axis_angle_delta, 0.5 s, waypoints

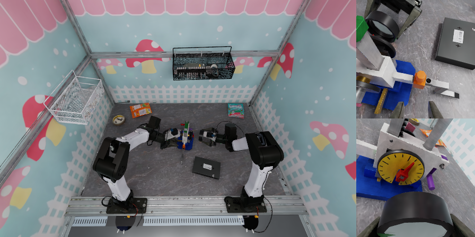R 387 -120 62, 39 87 -31, 86 -21 47, 73. L 311 54 100, 0 -83 -56, -100 -1 2, 28. Camera -125 46 876, 63 -1 -78, -1 -100 0

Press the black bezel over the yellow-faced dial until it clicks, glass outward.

right position: -1.2 2.8 1.0; rotation: 0.53 -0.44 0.72 7.9; gripper: 6.0
left position: 0.0 0.0 0.0; gripper: 2.8
